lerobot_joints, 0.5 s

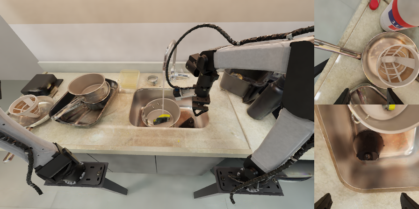R joints 27 104 74 -62 -2 -56, 283 -163 246, -4 1 -100, 99 -12 -4, 89. L joints 50 103 99 -79 -14 -72, 197 611 365, -11 24 -96, 84 54 4, 49. Camera -85 -5 718, 62 4 -78, 4 -100 -2
{"right_j1.pos": 26.8, "right_j2.pos": 103.8, "right_j3.pos": 74.3, "right_j4.pos": -62.2, "right_j5.pos": -1.7, "right_j6.pos": -56.5, "right_grip.pos": 95, "left_j1.pos": 50.5, "left_j2.pos": 103.2, "left_j3.pos": 98.9, "left_j4.pos": -78.7, "left_j5.pos": -13.6, "left_j6.pos": -71.5, "left_grip.pos": 52}

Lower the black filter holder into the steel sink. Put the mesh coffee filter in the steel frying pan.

{"right_j1.pos": 27.4, "right_j2.pos": 89.0, "right_j3.pos": 76.7, "right_j4.pos": -77.2, "right_j5.pos": -1.4, "right_j6.pos": -55.1, "right_grip.pos": 96, "left_j1.pos": 50.5, "left_j2.pos": 101.7, "left_j3.pos": 99.2, "left_j4.pos": -79.1, "left_j5.pos": -13.4, "left_j6.pos": -71.5, "left_grip.pos": 53}
